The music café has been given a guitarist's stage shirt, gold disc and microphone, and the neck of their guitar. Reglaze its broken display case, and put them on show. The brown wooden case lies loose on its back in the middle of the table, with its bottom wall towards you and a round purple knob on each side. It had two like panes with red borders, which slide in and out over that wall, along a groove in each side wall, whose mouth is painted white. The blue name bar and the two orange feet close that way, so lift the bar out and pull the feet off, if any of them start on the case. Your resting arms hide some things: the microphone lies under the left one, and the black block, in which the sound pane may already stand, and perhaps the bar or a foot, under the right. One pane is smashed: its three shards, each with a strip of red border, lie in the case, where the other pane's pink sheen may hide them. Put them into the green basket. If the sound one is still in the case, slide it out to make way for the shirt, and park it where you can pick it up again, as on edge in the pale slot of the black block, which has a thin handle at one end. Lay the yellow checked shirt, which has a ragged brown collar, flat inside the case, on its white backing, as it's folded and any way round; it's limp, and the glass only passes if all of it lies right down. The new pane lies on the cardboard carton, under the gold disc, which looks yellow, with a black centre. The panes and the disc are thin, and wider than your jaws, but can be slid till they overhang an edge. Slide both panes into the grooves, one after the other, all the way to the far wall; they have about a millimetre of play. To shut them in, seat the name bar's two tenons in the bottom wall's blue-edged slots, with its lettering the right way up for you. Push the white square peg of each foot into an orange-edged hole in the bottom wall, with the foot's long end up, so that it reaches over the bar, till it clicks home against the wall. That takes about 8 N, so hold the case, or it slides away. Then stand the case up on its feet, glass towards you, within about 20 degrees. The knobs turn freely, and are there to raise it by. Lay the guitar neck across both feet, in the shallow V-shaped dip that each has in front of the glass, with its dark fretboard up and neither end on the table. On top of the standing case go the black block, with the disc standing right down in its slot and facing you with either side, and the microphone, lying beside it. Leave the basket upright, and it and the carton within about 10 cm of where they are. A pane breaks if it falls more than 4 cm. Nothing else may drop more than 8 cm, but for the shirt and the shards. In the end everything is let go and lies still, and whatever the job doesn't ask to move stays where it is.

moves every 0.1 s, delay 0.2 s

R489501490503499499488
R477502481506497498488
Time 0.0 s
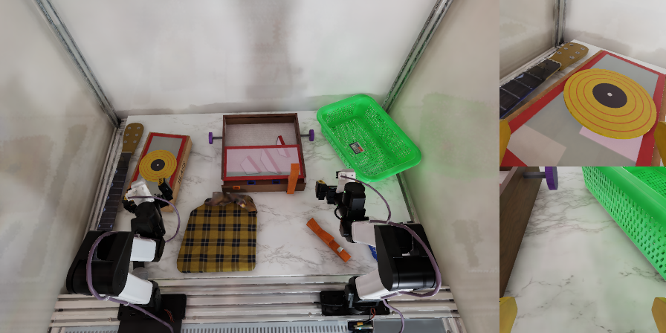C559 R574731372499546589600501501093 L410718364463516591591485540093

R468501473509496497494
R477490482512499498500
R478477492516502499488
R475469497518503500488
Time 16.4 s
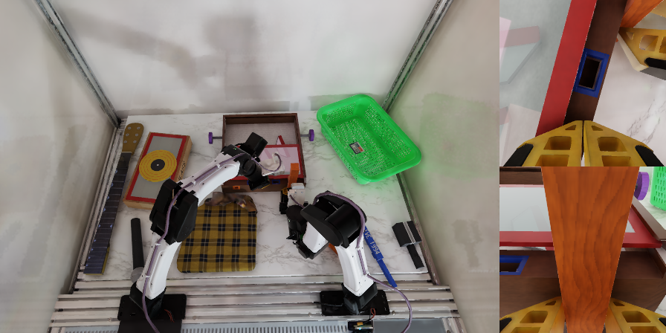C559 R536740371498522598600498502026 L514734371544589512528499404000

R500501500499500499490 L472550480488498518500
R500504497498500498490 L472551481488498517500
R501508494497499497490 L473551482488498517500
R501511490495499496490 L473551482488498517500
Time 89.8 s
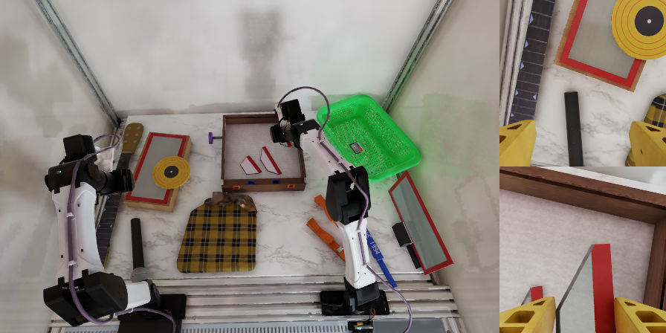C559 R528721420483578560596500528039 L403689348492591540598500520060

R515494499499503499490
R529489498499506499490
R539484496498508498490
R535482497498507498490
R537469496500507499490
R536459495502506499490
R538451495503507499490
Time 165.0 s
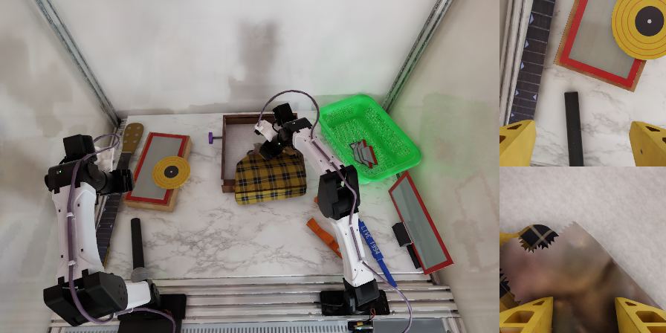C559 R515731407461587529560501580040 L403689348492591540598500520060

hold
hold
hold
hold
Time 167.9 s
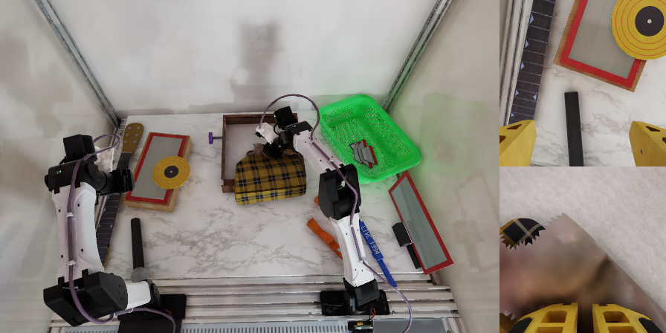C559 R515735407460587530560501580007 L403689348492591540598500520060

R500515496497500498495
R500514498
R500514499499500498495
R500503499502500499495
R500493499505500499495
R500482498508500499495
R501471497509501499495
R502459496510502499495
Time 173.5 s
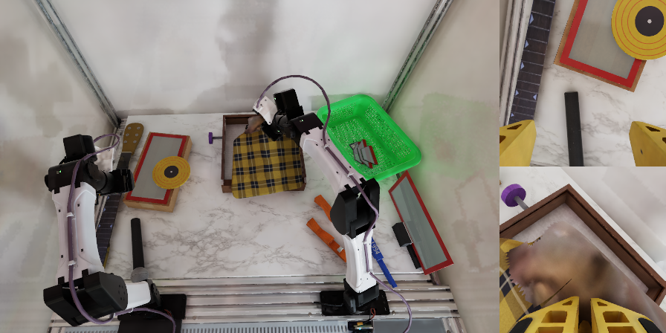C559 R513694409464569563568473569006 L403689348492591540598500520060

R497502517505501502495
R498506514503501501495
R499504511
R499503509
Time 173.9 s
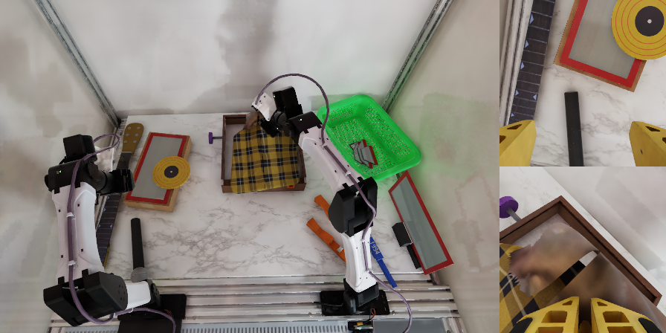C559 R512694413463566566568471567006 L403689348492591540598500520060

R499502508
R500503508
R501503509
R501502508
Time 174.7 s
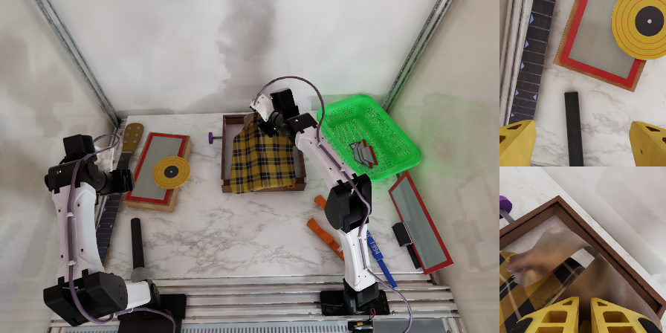C559 R510697416463565566569471567006 L403689348492591540598500520060

R503497503
R502497503
R502497502
R501497501
R500498501
hold
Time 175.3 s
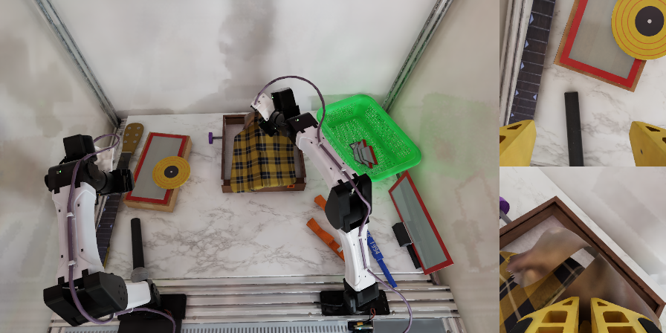C559 R511697416463565567569471566006 L403689348492591540598500520060

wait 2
R501505510503500500495
R502512520506499501495
R505523526506499501495
R507533527504500500495
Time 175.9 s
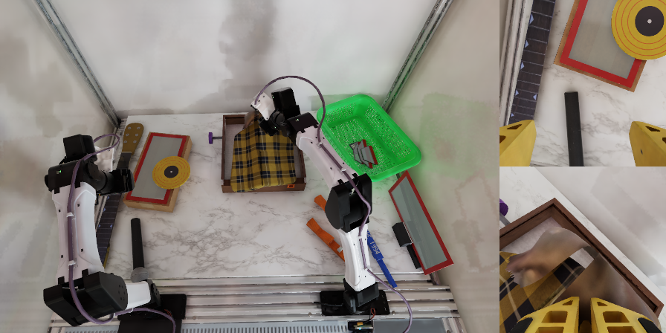C559 R511697418463563568569470566006 L403689348492591540598500520060

R507541523
R504544519
R501544514499498500495
R498542511
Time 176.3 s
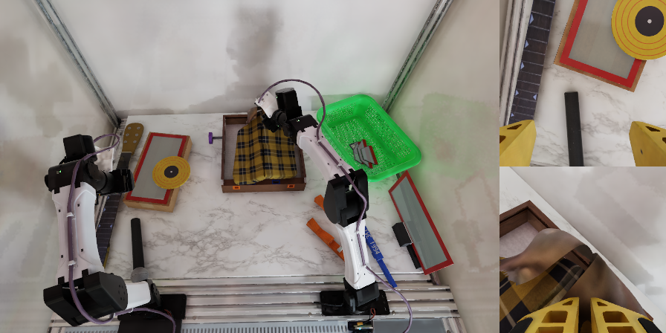C559 R515704428465558573571465562006 L403689348492591540598500520060

R497539509
R496539507499497500495
R497541505498498500495
R497539503497498500495
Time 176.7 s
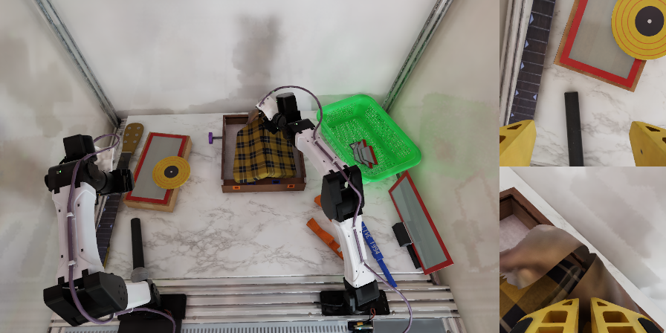C559 R515711432465557574571464561006 L403689348492591540598500520060

R498537501497498500495
R498531498496498499495
R499529497496498499495
R499528496495498499495
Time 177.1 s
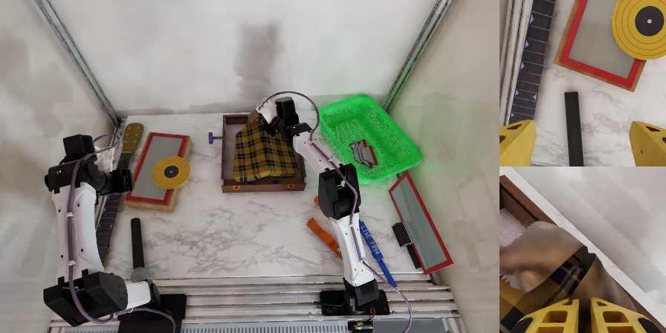C559 R515718435465556575571463560006 L403689348492591540598500520060

R499530496495498499495
R499531496495498499495
R499531496495498500495
R499530496495498500495
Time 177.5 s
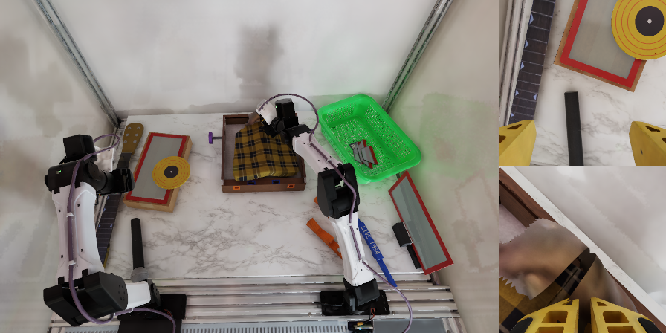C559 R515721436465556575570462560006 L403689348492591540598500520060

R499528495495498500495
R498526494494498500495
R497524493494498500495
R497523492494498500495
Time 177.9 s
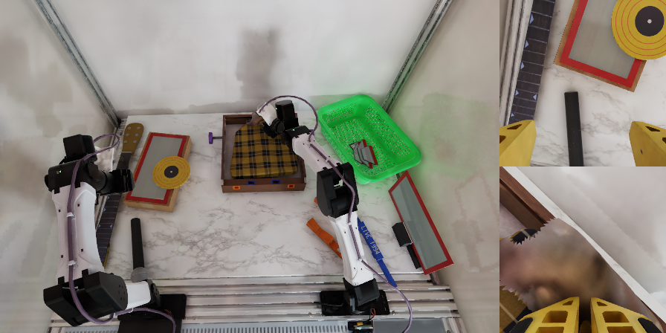C559 R516723437465555576570462560006 L403689348492591540598500520060

R497522492494498500495
R497522492494498500495
R497522492494498500495
R498520493495499499495
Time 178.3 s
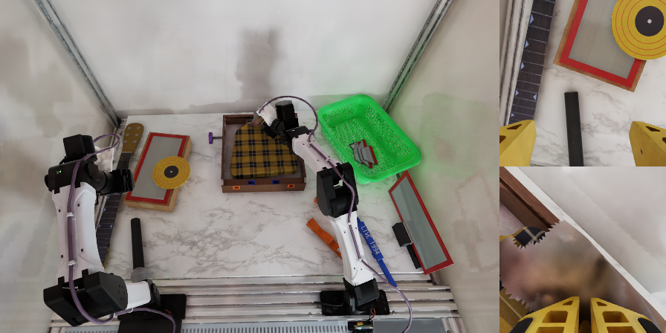C559 R516724437465556575570463561006 L403689348492591540598500520060

R499516494496499499495
R499511494496499499495
R499510494496499499495
R499510495496499499495
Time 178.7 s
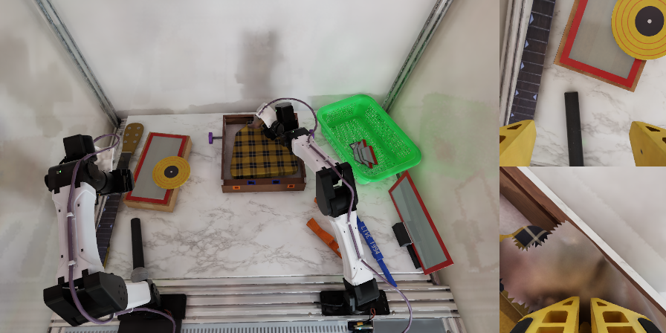C559 R515726437464556574570463562006 L403689348492591540598500520060

R500510495496500499495
R500509495496500499495
R500509495496500499495
R501508496497500499495
R501507496497500499495
R502506497
R501503498
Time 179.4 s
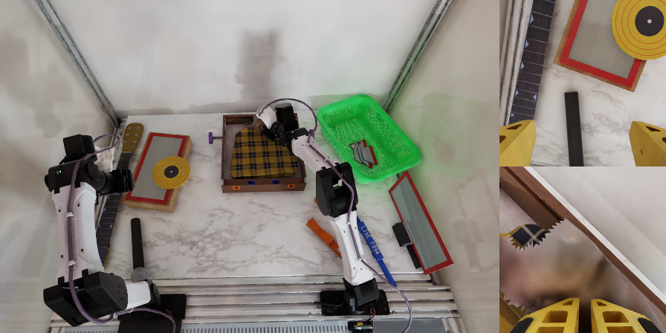C559 R515727436464557573569464562006 L403689348492591540598500520060

hold
hold
hold
hold
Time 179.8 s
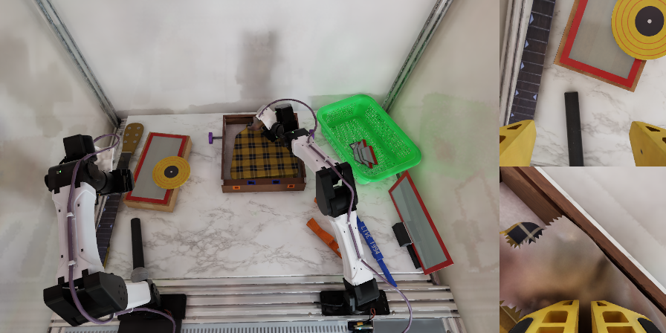C559 R515728435464559572569465563006 L403689348492591540598500520060

hold
hold
hold
hold
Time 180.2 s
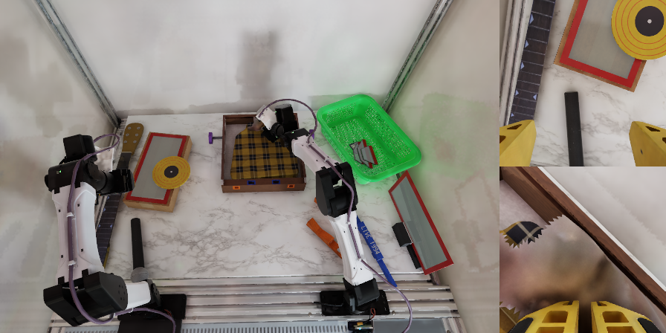C559 R515729435464559572569465563006 L403689348492591540598500520060

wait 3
R500499501501500500530 L500506514500501499500
R500499501501500500530 L499512527500503499500
R500498501501500500521 L498517541501504499500
R500495503 L498511539503504499500
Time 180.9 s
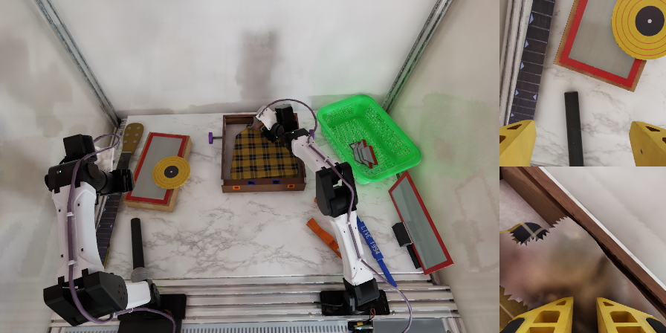C559 R516730435464560571569465564034 L402691349492592538598500520060

R500495503 L501506543506506499500
R500495502 L503504546507508499500
R500496502501500500500 L505508552507510499500
R500496502 L506508545506509498500
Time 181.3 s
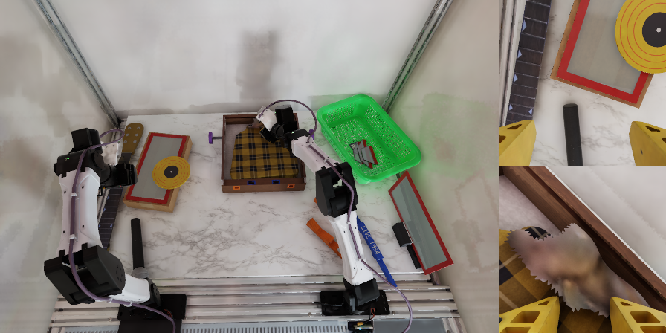C559 R516730435464560571569465564034 L401697357494593536598499519060

R500493499 L507509544507510498500
R500489496500501500500 L507508546508512498500
R501486494 L508510552508513498500
R502486493 L509509545507512498500
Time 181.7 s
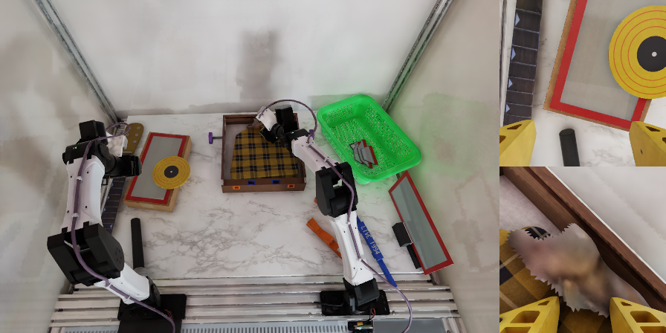C559 R516730435464560571569465564034 L401703369498592539599498512060

R506478487498502499500 L510509545507512498500
R508466482498502499500 L510508546508513498500
R509458475497502499500 L509509553509513497500
R508457477498503499500 L509509544507512497500
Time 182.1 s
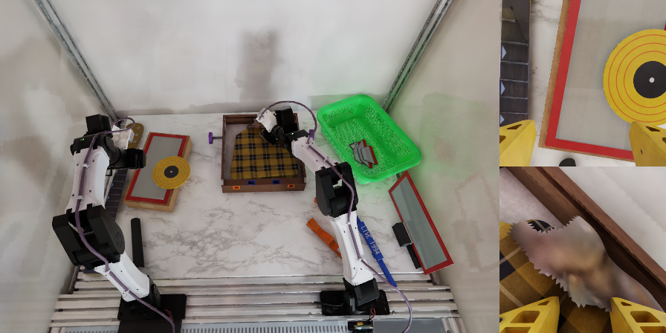C559 R516731433465562570569466564034 L401707379502591540600496504060

R516457476496505499500 L508510544507511498500
R524461474494506498500 L508510545508510498500
R532465468491508497500 L507511552510510498500
R529467473493507498500 L508511544509509498500
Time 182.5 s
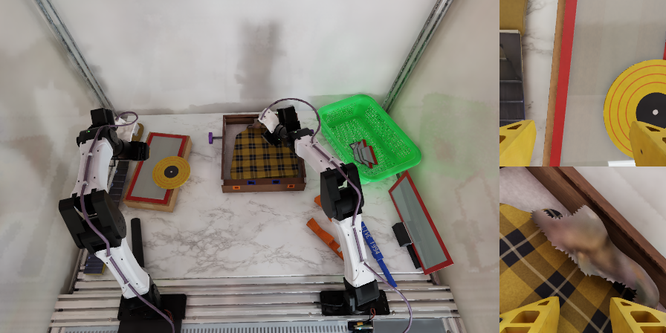C559 R519727426466568565568470567034 L401712393506589544600495495060

R535467473493509498500 L507515541507507498500
R541469472492510497500 L507517541506506498500
R545471467490511497500 L506521545507505498500
R536471474493509497500 L507518535505505498500
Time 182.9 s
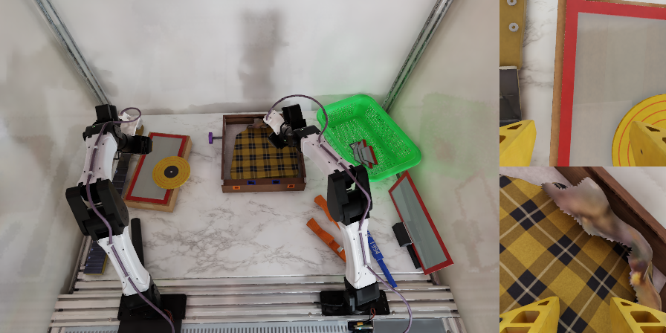C559 R525724419470574560570475567034 L400717402509588547600495492060

R535472472494509497500 L508511522504504498500
R536473469493509497500 L509501515504504499500
R540475463491509497500 L509495513505504499500
R534474472494508497500 L509496512505504499500
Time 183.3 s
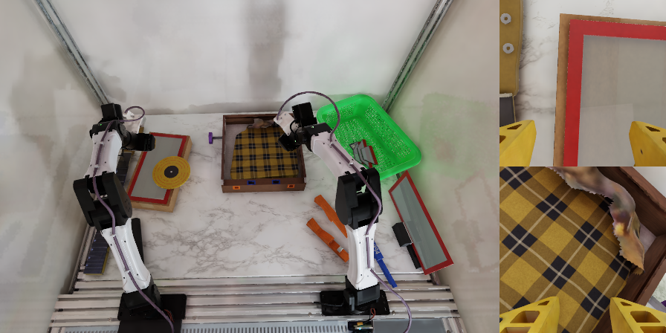C559 R535722411477582553574480564034 L399723409509587548599494490060

R535473471494509498505 L508497511504504499500
R535475467492509497505 L508497511504504499500
R540477461490509497500 L508498509503503499500
R533477468493508497500 L506501506502502499500
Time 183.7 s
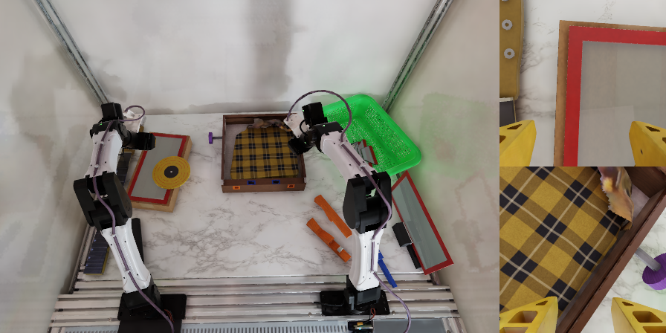C559 R543720405481586548577483561037 L400722410510586550599495490060

R533478466493508498500 L503504502
R533479463492508498500 L500505500
R537479458489509498500 L499504499
R531479466492508498500 L498503499
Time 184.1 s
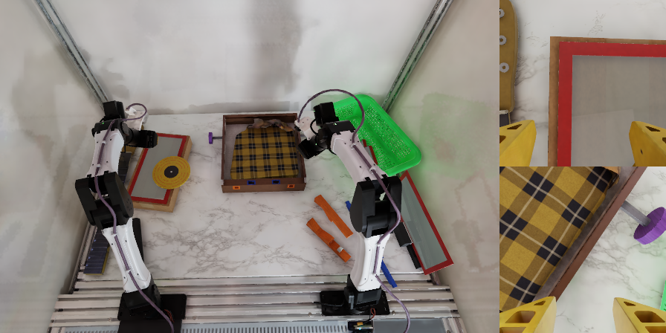C559 R553718397485591540581488558038 L402721413512585552599494487060

R531478464492507498500 L498502498
R531479461491507498500 L498502498
R536478455490508497500 L499501498
R529479462492507498500 L499501499
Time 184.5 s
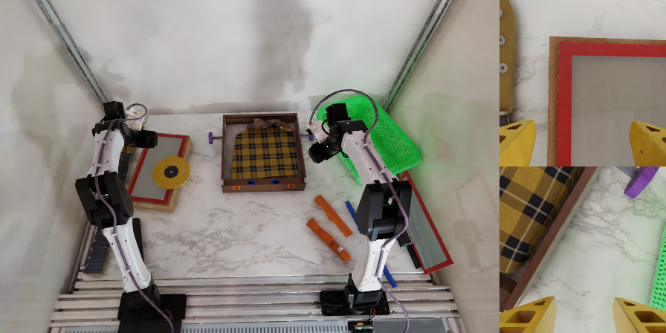C559 R561717391488594533584492553038 L402722413512585552599494487060

R528480461492506498500 L499501499
R528481458491506498500 L499501499
R533481453489507498500
R528481459491505498500
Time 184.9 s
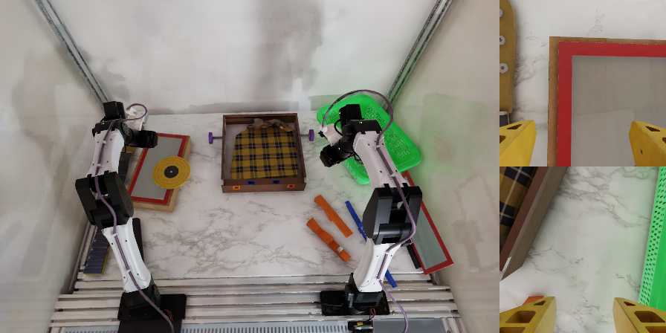C559 R571714384491596526588495547038 L402722413512585552599494487060

R527480459491505498500
R526480456491504498500
R531478452490505498500
R525479459492504498500
